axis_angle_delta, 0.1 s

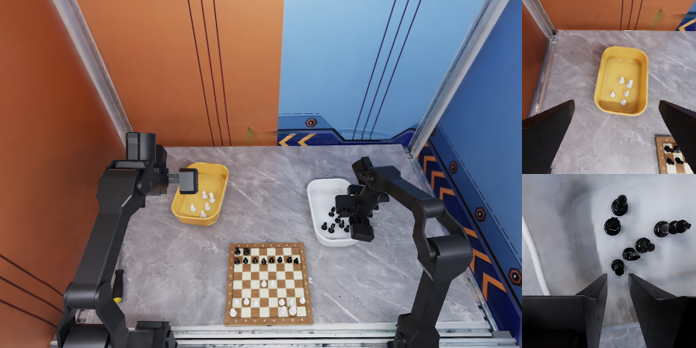R 362 -237 55, 2 12 -99, 99 -12 1, 21. L 354 300 282, 65 0 -76, 1 -100 1, 86. Camera -128 55 878, 65 0 -76, 0 -100 0

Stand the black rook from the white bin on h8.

right position: 0.1 0.1 -0.5; rotation: -0.97 0.14 -0.19 0.1; gripper: 2.1
left position: 0.0 0.0 0.0; rotation: 0.16 0.53 -0.83 0.1; gripper: 8.6
